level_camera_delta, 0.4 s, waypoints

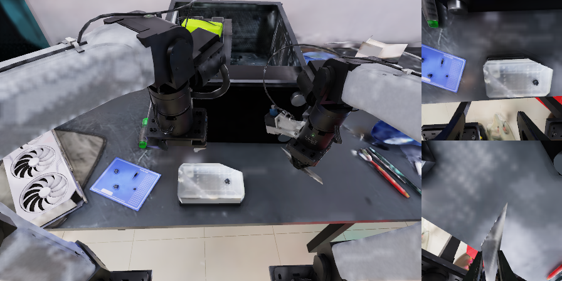R 214 456 310, -1 100 3, 70 -2 71, 17. L -57 382 299, 0 99 16, 100 1 -3, 59. Camera 564, 1 77 63, 100 -1 0

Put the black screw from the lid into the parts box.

R524551491497497498483 L551523495500498499492
